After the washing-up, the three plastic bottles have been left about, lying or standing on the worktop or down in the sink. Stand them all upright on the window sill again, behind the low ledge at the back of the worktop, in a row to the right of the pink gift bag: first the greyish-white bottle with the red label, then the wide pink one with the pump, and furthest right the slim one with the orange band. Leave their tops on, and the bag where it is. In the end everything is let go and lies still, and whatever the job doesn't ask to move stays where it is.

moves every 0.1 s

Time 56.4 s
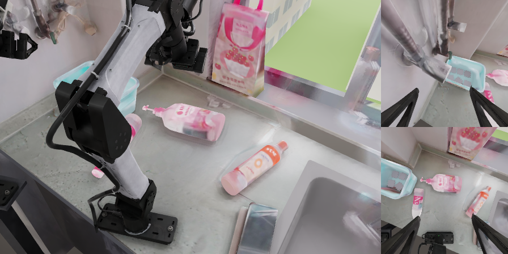C545 R497622424513588545597499475092 L388619451520554582597499478092

R509509497498503500500 L505506489498503499500
R519518494496507500500 L510513478497506497500
R534531489494512501500 L518524463493511496500
R543538485492515501500 L523529453491513494500
R549546482489516502500 L533538456484513496500
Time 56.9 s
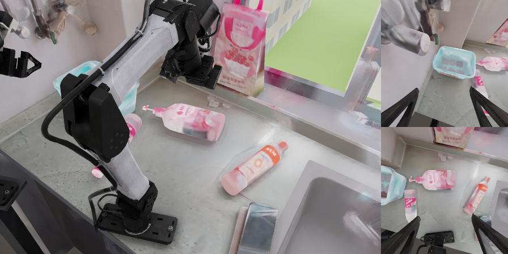C545 R508633420515592536592501460092 L393628438532560573593494464092

R551548482488516503500 L540543463480512497500
R553550481487515504500 L549548474475508502500
R554549481487515505500 L555552479472506506500
R554549480487515507500 L559549485472502509500
R554549480487515508500 L562539489473500508500
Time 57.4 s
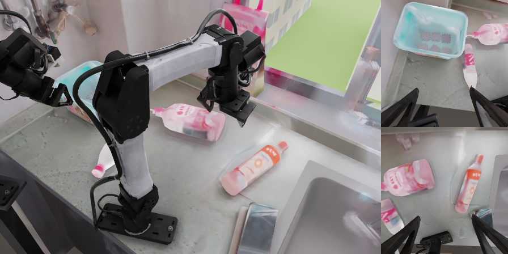C545 R527652413512598518580501440092 L411649429530584546590492457092

R552545482488514508500 L565531491474497508500
R552538485489513506500 L566529491475495509500
R549525489492511503500 L563529489477494510500
R543519490494510502500 L559528488479493510500
R532511492496507501500 L550521488483493508500
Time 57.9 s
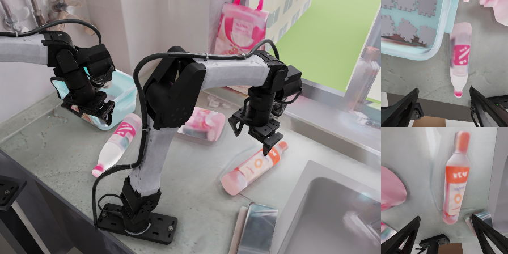C545 R546672406499600500568501427092 L436667426505599512594500465092

R524507494497506500500 L544517490486494506500
R516500497498503499500 L533510492490495503500
R512497499499502498500 L527506493493496501500
R509495500499502497500 L517501495496498500500
R508495500500502497500 L513499496
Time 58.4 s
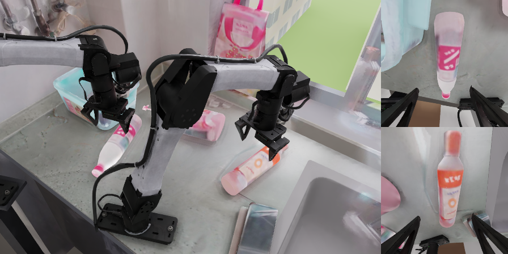C545 R549674404497600499566501425092 L445672424497600500595502470092

R508495500500502497500 L509498497
R508495500 L508498498
R507496500 L508498498
R504498499 L508498499
L506499499
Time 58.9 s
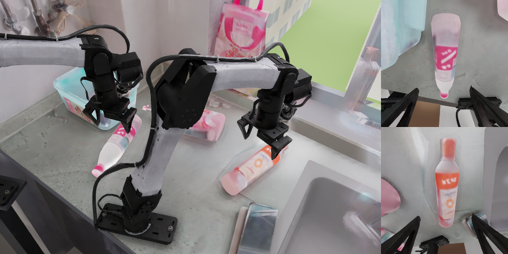C545 R551673404499600499565499424092 L447671424498600500595502470092

L503500499
hold
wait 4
R502513499 L500513500
R504525498 L500525500
R501541497 L496541498
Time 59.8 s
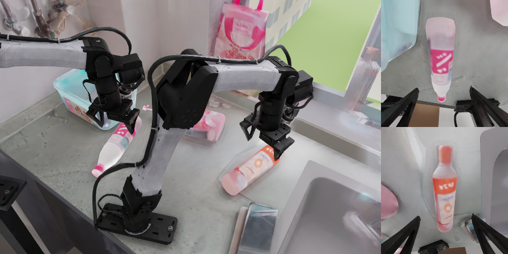C545 R553674405502600500564499423092 L449673424501600501595499470092

R495551494498499504500 L491551496499500504500
R492547495498499504500 L490548495499500504500
R492539495498499504500 L489541495499500504500
R492529496499499503500 L491530496499500503500
R493524497 L491525497
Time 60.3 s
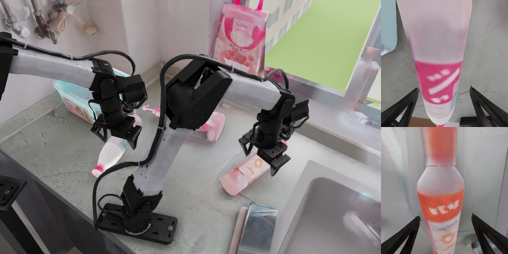C545 R553691404500600499563499423092 L449689424500600501595500470092

R492516497 L492517497
R493511497 L491512497
R493507498 L492508498
R494507498 L493507498
R494507498499498501460 L493507498500500502460
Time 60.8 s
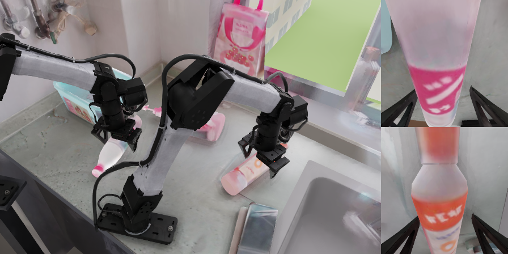C545 R553693404500600499563499423081 L448691423500600500595500470082

R494507498499498501460 L493507498500500502460
R494505498499498501460 L494506498500500502460
R495504498499498501460 L496504498499500501460
R495504498499498501460 L496504498499501501460
R495503498499499501460 L496504498499501501460
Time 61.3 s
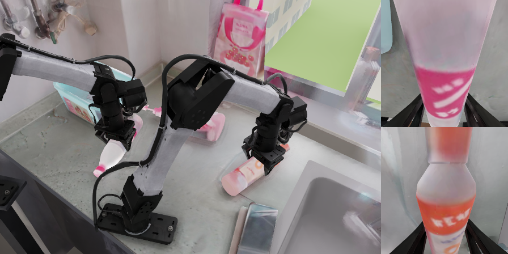C545 R553694404500600499563499423058 L448692424499600501595501470059

R495490498 L496490498
R495476498 L496476498
R498462499 L498462499
R503448502 L503449501
R513446507504499493490 L515446506503500492490
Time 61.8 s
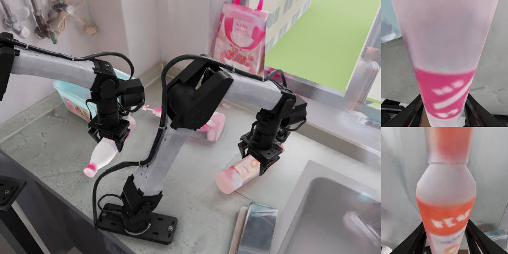C545 R548689402491599494563501423058 L443688421489599496595509470059

R517449509505499490490 L520447509505500489490
R513458507505498491490 L517457508505500489490
R511464506504499491490 L513464507505500490490
R510467506504499491490 L512467507505500491490
R510468506504499491490 L512467506504500491490
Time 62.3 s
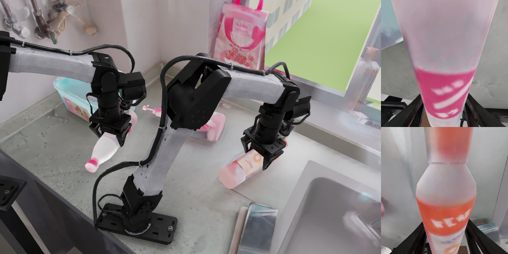C545 R550685402491599494563501423058 L444684421491599496595508470059

R510468506505499491490 L513467507505500491490
R510468506505499491490 L513468507505500490490
R509472505504499492490 L511472506504500491490
R506481504503499495490 L506480504503500494490
R502492501 L503492503
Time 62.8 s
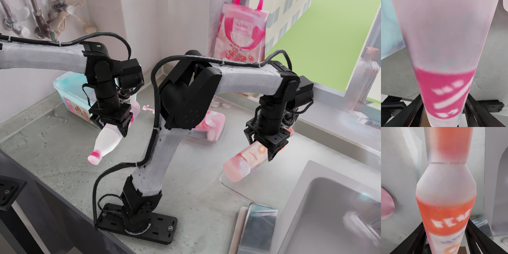C545 R552677404499600498564499423058 L448675423500600500595500470059

hold
R499502500 L498503501
R499502500 L498503501
R499502500 L499503501
R499502500 L499503501
R499502500 L499503501
R499502500 L499503501
R499502500 L499503501
R499502500 L499503501
R499502500 L499503501
R510495506504502495490 L505503497500511501490
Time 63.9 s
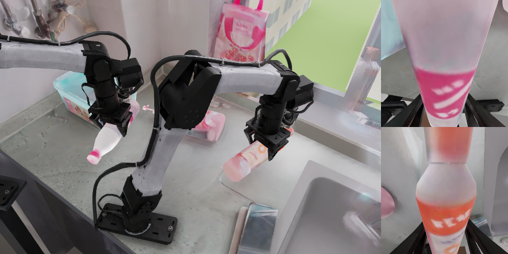C545 R552677404499600499564499423058 L447675423499600500595501470059

R521489512508504490490 L511503494500521501490
R539477520515506481490 L522504487500538501490
R551465525521509475490 L531505481500552501490
R557455527525511472490 L534506476500560501490
R556451526527511472490 L534507476500563500490
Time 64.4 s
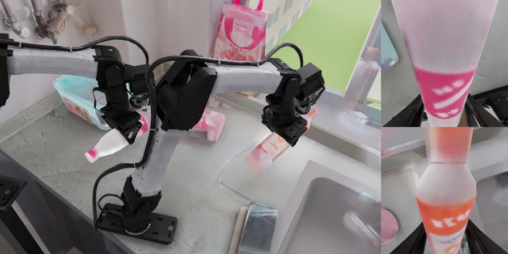C545 R572669413531593519559497419058 L456676417499600501569502428059

R555453527528508473490 L529514479500556500490
R551458526528506475490 L523522483499548500490
R550463525527503477490 L514531489499533501490
R551465526527500477490 L509535494499520501490
R557471531526495477490 L503531495499511501490
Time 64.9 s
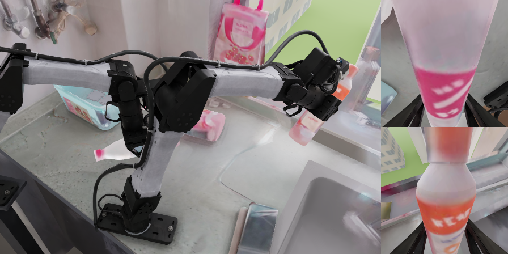C545 R598647424568557546555502416058 L464683414502600502531501405059

R561486535523490479490 L495531494498506503490
R567500537519488480490 L494529494498504504490
R570496538517488477490 L494526494498503504490
R564490534515494477490 L495521494498503504490
R558486529514499478490 L495516494498503503490
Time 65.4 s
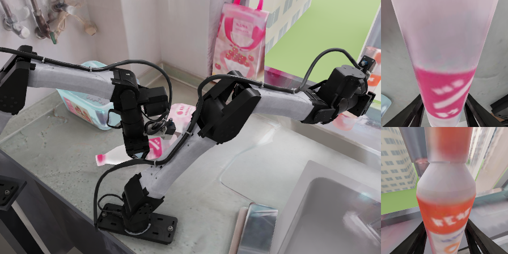C545 R625648436575524561563500423058 L464689414502600502529502404059

R543497523509501486490 L496513494498503503490
R532511517505502494490 L496512494499503503490
R520521512501501500490 L496512494499503503490
R513525511499501503490 L496511494498503503490
R508519509 L496511494498502502490
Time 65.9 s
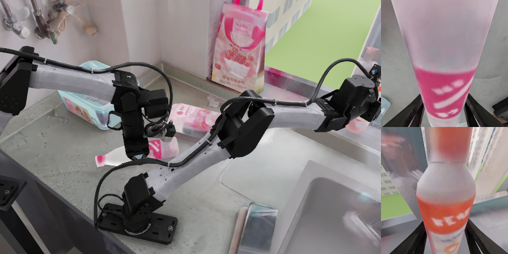C545 R638658441577520561562500422058 L463691413500600502527502404059

R505510509 L497507496
R503504508502500496490 L499503497
R502503508502500495490 L501500498
R501503508502500496490 L501500498
R501504508502500497490
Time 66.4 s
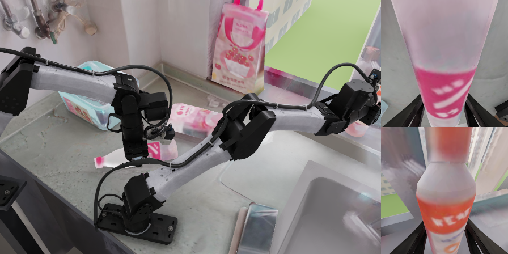C545 R639660441577519561562499421058 L463692413499600502526502404059

R500504508
R500504507
R500504507
R500505507
R500506506
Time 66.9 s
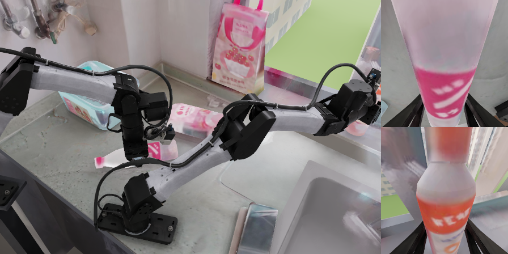C545 R639660442578517561562498422058 L463692413499600502526502404059

R500505504
R500503502
R501503501
R501503500
R500503500
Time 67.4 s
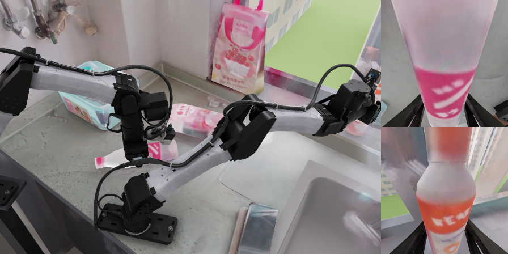C545 R639660443578516561562498422058 L463692413499600501526501404059

R500503500
R500503500
R500503500
R500502500
R500502500
R500502500
R500502500
R500502500500500501534 L499500501501500500534
R500502500500500501534 L499500501501500500534
R500503500499500501526 L499500501500500501526
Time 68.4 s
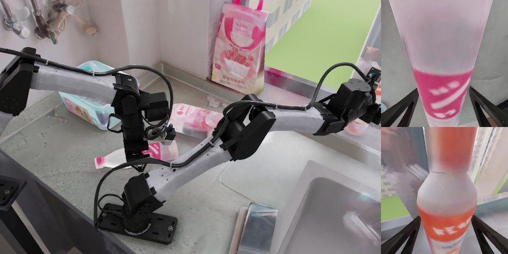C545 R639659443578515561562499421090 L464692412500600501526501403090

R499507500 L497500501
R499507500 L498500501
R499507500 L499500501
R489504490 L499486502
R478500481 L500473502
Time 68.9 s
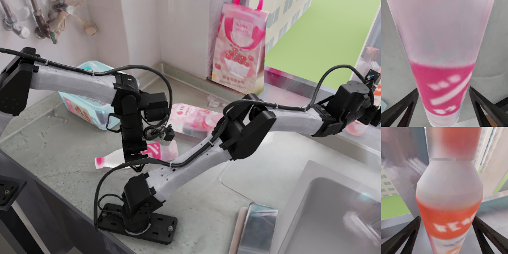C545 R637664443577518561562500422090 L461691412496600500526501403090

R466491470 L505456503
R460463463501500496500 L509444504502500495500
R451449473497496492490 L498442506501497494500
R445453481492493492490 L487443508501495493500
R435471499483487491494 L465448510500490493500
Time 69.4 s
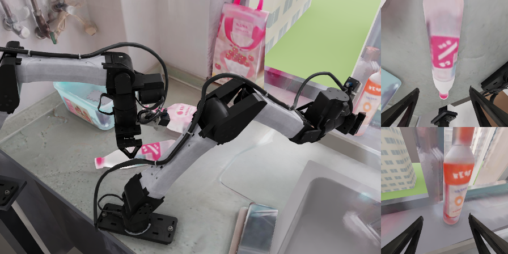C545 R618662434575524562564497424080 L458673411496600500527501404090

R427485511477483490500 L447455512498485493500
R419493520473479489500 L432463514497481496500
R415493523473475488500 L432468514498480496500
R415490516474474485500 L436472514499481495500
R417489509475473484500 L437473515500482495500
